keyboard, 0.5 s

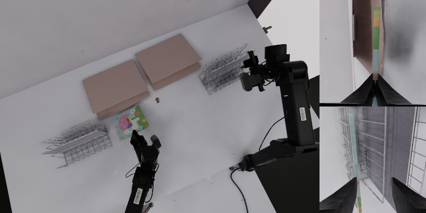R 377 727 325, -15 91 39, -39 -42 82, 40. L -120 816 66, -40 46 79, 20 89 -41, 5. Camera 922, 0 97 22, 100 0 0

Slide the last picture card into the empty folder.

R> d9 f1 w1 k1 l1 z2 L> f1 x5
